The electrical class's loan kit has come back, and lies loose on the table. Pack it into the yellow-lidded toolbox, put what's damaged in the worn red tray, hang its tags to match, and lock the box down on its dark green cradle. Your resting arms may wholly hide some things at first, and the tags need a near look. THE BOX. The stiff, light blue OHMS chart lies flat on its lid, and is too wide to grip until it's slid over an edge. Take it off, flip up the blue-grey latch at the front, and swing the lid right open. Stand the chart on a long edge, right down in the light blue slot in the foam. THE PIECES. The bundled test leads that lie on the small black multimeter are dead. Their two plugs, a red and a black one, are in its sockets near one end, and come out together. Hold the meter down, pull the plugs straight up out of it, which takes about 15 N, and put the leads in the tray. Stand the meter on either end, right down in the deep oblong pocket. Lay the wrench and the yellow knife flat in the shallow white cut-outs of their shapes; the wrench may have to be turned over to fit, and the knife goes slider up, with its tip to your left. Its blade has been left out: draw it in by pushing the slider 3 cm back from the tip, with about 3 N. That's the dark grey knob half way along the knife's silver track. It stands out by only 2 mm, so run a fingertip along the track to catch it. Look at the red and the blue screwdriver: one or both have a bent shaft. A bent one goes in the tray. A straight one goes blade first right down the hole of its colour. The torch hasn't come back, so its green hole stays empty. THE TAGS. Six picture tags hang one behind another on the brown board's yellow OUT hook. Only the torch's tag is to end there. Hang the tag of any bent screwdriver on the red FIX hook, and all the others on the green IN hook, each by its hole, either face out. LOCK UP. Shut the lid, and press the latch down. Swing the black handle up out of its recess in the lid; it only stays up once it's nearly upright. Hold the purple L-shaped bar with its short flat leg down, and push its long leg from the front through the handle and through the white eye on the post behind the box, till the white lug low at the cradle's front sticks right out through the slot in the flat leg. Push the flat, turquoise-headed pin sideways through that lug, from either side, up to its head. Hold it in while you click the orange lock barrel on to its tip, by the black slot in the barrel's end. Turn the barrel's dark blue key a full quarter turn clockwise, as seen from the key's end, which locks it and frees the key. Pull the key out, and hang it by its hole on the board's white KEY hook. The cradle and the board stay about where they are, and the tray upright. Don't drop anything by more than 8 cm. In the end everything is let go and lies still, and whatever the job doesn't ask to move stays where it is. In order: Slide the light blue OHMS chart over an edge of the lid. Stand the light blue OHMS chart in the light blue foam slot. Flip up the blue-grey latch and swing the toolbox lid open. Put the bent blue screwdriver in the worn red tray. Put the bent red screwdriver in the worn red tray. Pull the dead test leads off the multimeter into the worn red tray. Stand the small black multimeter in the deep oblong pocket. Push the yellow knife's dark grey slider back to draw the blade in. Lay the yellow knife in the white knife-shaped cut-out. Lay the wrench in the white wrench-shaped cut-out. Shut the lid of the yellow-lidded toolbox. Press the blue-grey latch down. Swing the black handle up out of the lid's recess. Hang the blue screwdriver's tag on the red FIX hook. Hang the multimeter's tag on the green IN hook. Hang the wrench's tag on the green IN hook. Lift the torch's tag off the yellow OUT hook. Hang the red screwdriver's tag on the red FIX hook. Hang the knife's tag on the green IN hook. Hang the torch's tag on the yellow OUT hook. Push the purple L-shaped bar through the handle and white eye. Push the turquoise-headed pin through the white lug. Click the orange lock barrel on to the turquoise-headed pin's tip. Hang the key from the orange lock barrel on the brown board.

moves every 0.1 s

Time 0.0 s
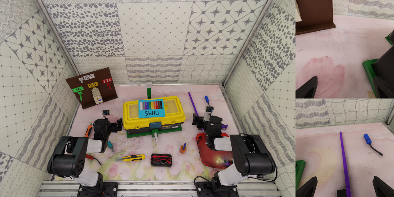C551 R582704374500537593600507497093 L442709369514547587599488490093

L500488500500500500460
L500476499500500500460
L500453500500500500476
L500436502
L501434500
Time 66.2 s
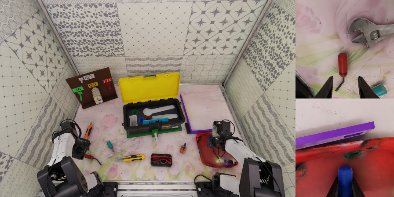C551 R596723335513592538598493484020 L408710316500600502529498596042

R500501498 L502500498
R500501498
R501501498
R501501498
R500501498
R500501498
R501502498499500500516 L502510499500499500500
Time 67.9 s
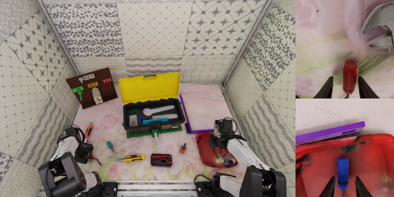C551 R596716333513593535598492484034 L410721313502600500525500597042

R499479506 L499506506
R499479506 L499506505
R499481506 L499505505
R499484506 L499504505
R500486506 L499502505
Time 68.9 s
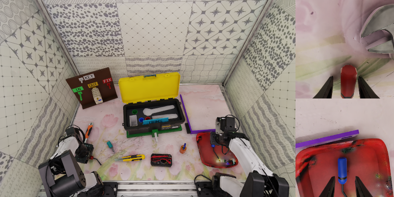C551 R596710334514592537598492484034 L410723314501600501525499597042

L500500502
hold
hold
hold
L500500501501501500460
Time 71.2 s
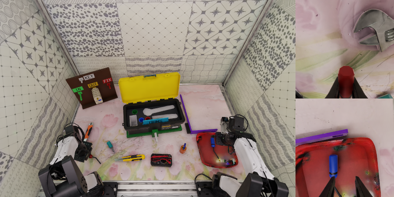C551 R604705332512592537599492486034 L411715315499600504527496596019

R524471462492479504500 L536464498502507495490
R514477462491477505500 L546477494501507492490
R506482464490476506500 L550487493500507490490
R498491472491481506500 L537492494499504492490
R496494477493484506500 L536493496500503492490
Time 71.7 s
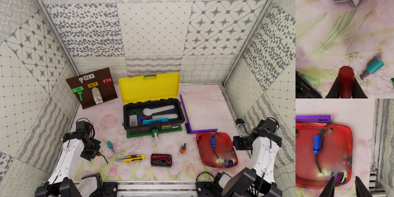C551 R615695321506595532600493504034 L426707315505600508539491591019

R495495479494486506500 L538493497501503492490
R499492480495488506500 L545491498502505492490
R498493484496491505500 L535493498501503493490
R493497489497493505500 L534493498501502493490
R488501492497495505500 L536492499501502493490
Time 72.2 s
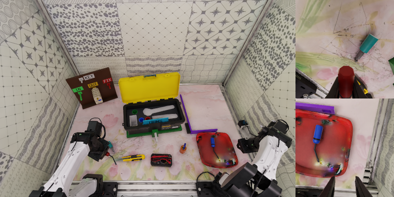C551 R618692317502596529599494514034 L440704314511599510548486587019

R489502493497497505500 L545489500502505492490
R491501494498498505500 L534490502502503493490
R492501495498499504500 L534487506504501493490
R493501496499500504500 L538485509505502492490
R495500498 L547483509506505492490
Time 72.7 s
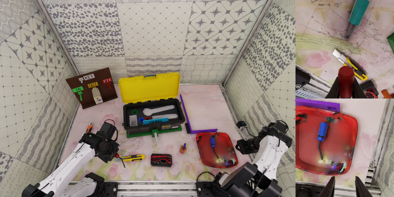C551 R616692316498596527599498517034 L454702312518598510556481581019

R497500499 L536486510505503493490
L537486510504502493490
L539486510505503493490
L548484509506506492490
L538486510505503493490
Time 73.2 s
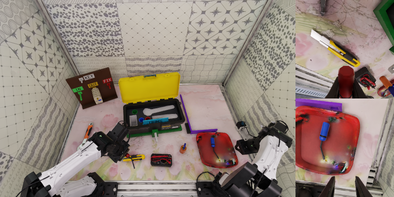C551 R615692316496596527599499517034 L469699311525596511563475574019

L538486511505502493490
L541485511505503493490
L548484510506506492490
L539485510506505493490
L539485511506504493490
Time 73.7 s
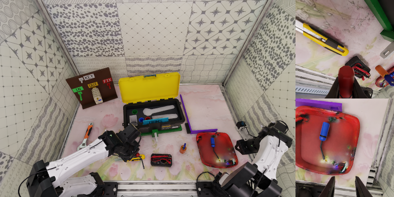C551 R615692316496596527599499517034 L482696311531594512567470568019

L543484510506505493490
L551483509506507492490
L541485509505505492490
L540485510505505492490
L543484509506506492490
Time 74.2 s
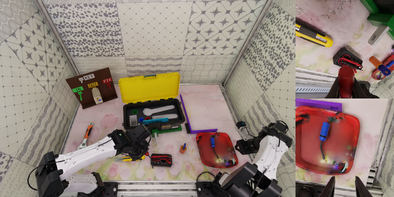C551 R615692316496596527599499517034 L495693312536592513571464560019

L552483509506508492490
L543485508505507492490
L543484509505506492490
L545484507506507492490
L553482506506509491490
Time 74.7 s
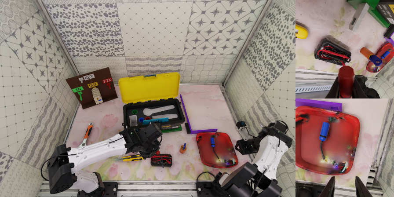C551 R615692316496596527599499517034 L510690312542590513574457552019

L543485506506508492490
L543485508506508492490
L546484507506509492490
L554482506507511492490
L544485505506509492490
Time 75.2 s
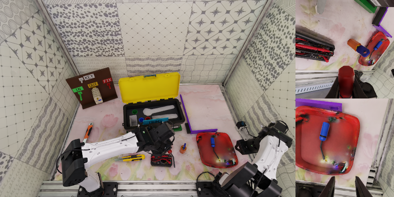C551 R615692316496596527599499517034 L525686312548586513576451543019

L543485505506509492490
L545485505506510492490
L554482505507512492490
L545485504506510492490
L544486503505510492490
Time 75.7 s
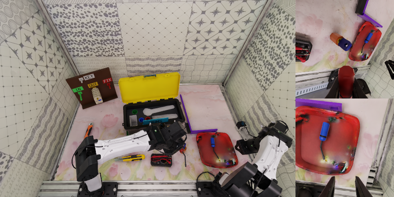C551 R615692316496596527599499516034 L538683313554583513576445534019

L545486503505511492490
L554484503506513491490
L544487501505511493490
L544488500505511493490
L546488501505511492490
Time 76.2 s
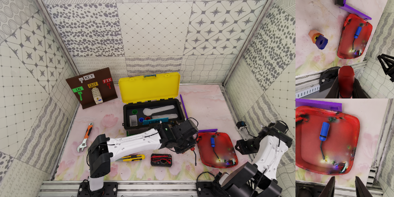C551 R615692316496596527599499516034 L553680314559579512576440524019

L552488502505512492490
L553496504505513493490
L552503506505513493490
L542506506504511495490
L538515508503510495490
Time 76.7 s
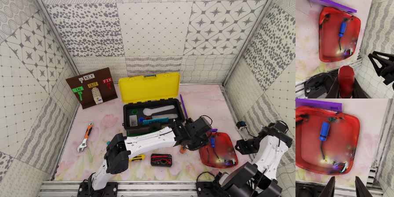C551 R615692316496596527599499516034 L569681316565576509575435513019

L537519512503508495490
L534519513503507495490
L533523516503506495490
L530525519503505494490
L529527524503504494490
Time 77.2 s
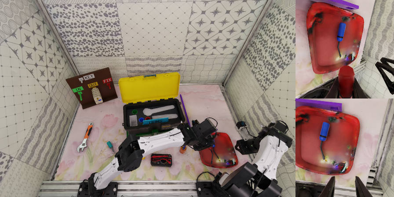C551 R615692316496596527599499516034 L578692319564576506576436509019

L524519521502504494490
L524520520502504494490
L524522519502504493490
L526523519503504493490
L521528516502503495490
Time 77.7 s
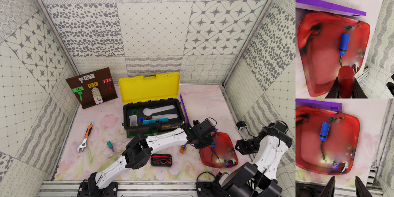C551 R615692316496596527599499516034 L583704325564576506576435509019

L517528513502503497490
L514517509502503496490
L513513508502503496490
L512511508502503496490
L512513508502503496490
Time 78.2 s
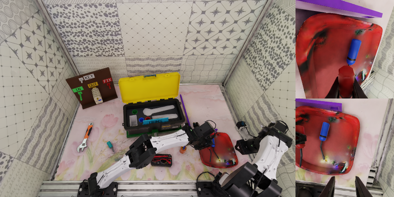C551 R615692316496596527599499516034 L585712326562578506578437509019

L511511507502503496490
L510511507502503497490
L510509507502503496490
L510509507502503496490
L509511506502503497490
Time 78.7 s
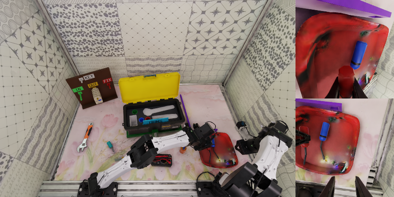C551 R615692316496596527599499516034 L585716326562579505578438509019

L509512506502502497490
L509513506502502498490
L509510507502502497490
L509506506502503496490
L508505505501503497490
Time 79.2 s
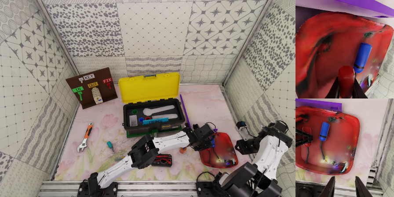C551 R615692316496596527599499516034 L585718326561579505578439509019

L508505505501503497490
L507505505502502497490
L506505505502502497490
L505504505501502498490
L504504504
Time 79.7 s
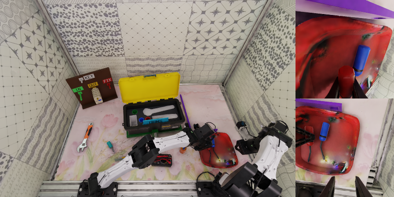C551 R615692316496596527599499516034 L587719328563578506577437507019

L502503502
hold
L500499497
L500500497
L500500498
hold
L500500499500500500514
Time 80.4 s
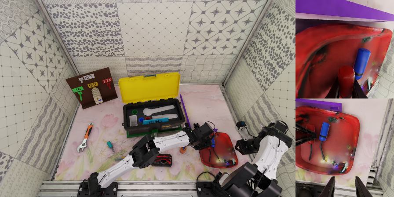C551 R615692316496596527599499516034 L587720328563577505577437506019

L500500499500500500512
L500500499500500500511
L498501500
L498501500
L498501500
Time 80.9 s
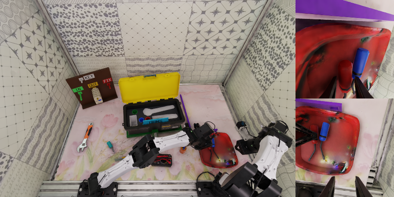C551 R615692316496596527599499516034 L587719328564577505577436506030

L498488499500500499500
L498476499500500497500
L495461499502501496500
L494447498503502496500
L496441498504502495500
L492440497509507497469
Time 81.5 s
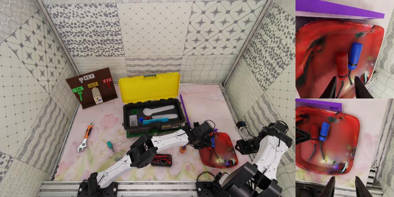C551 R615692316496596527599499516034 L585713327564577505577436504021

L485446494513511501469
L478454492516514505488
L473460490518516508500
L472463489519517510500
L471465488520517510500
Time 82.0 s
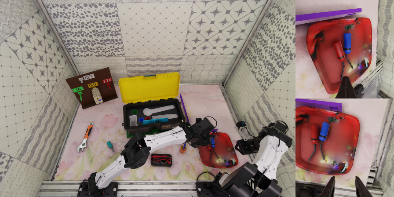C551 R615692316496596527599499516034 L578701324559581506580443480000

L470465488521517511500
L469465489521517511500
L470463491521517510500
L469464492521517511500
L468466492521517511500
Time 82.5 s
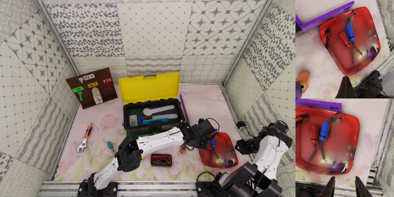C551 R615692316496596527599499516034 L568693319549586512579462451000

L468467492521517511500
L467470491521517511500
L467471492521517511500
L468474493522517511500
L469476494522517511500
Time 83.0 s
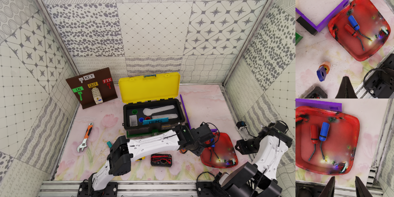C551 R615692316496596527599499516034 L557687314540589521568486428000

L469480494522517511500
L470482495522517510500
L470485495522517510500
L473486496522517509500
R489500496499495499522 L476487497522516507500
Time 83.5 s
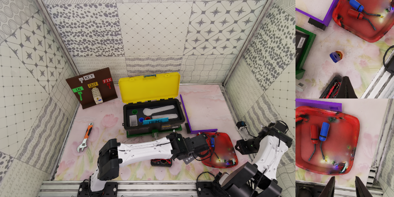C551 R615692315497596527599499516039 L545688310531590532549514414000

R477500492499490498522 L478489497522516507500
R465501488499484498512 L480492498521515506500
R455504483497480499500 L482492499520515504500
R460506484496482501500 L487491501517511502500
R460507483495482501500 L488492501517511502500
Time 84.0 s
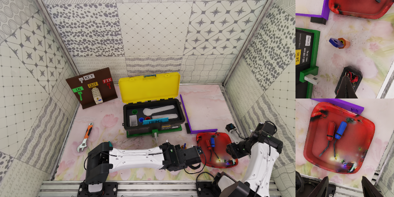C551 R603691312496596528594494534056 L535692306527586542527535411000

R459507482494482500500 L490493500517511501500
R463506483495484500500 L489494500516510501500
R462505481494485500500 L489495500516510501500
R462506481494486500500 L490494500517511501500
R465506482494487500500 L491494500515509501500
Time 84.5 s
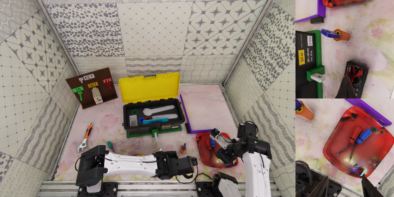C551 R587691308491596526581492558056 L528698304527582551508551414000

R465507481494489500500 L490494499515510501500
R465506481494489499500 L490495499516511501500
R468506483494490499500 L490495499515509501500
R469505483494492498500 L490495499515510501500
R469505484495493498500 L491496499516510501500
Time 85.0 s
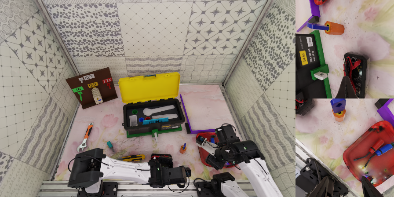C551 R572691302486597519564494577056 L521703301528577558490562422000

R472505486496493498500 L490496499515509501500
R471505490496494497500 L490496498515510501500
R468506494497493497500 L490497498516511501500
R469505497498493497500 L491495499514509500500
R464504504500492499500 L494494499514508500500
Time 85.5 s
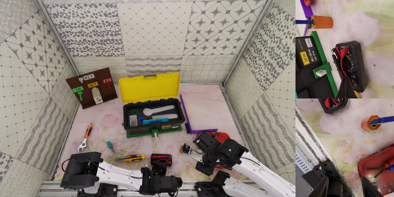C551 R559694296488599509547498588056 L514708299531570564472571435000

R460504509501491500500 L496493500513507499500
R462503511502490501500 L497492500511506498500
R459506514502488501500 L499490502508503497500
R458508517502487502500 L504486503505501495500
R458507517503486503500 L505485503504499494500
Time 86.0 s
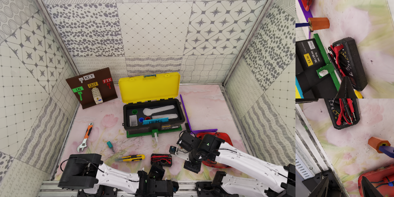C551 R547698299491600504535499594056 L512710298533566567464575444000

R458508519503484503500 L504486502503499494500
R461508518502484503500 L502487502503498495500
R464507517502484502500 L502488502502498495500
R468507514502485502500 L502490502502498496500
R475504509501488503500 L501494502501499497500
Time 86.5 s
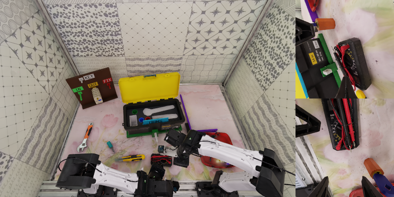C551 R536702305492600503520498598056 L513707299535563569467577446000

R478503508501490503500 L501497501
R481503506501491502500
R482503505500491502500
R483503504500492502500
R484503503500492502500
